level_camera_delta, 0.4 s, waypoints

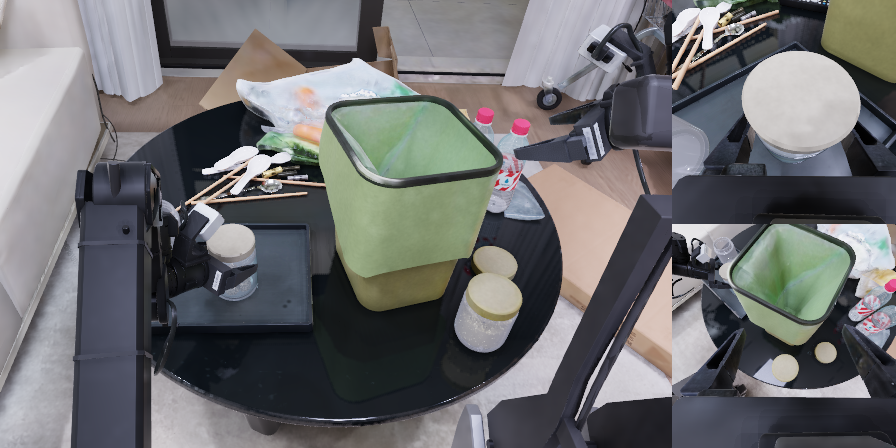R 274 342 543, -62 57 54, 65 0 76, 100. L -130 642 596, 53 43 73, 81 -1 -59, 75. Camera 719, 4 68 73, 100 -6 0

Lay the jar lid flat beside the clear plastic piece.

R474501479499484498501 L556398457497526503477
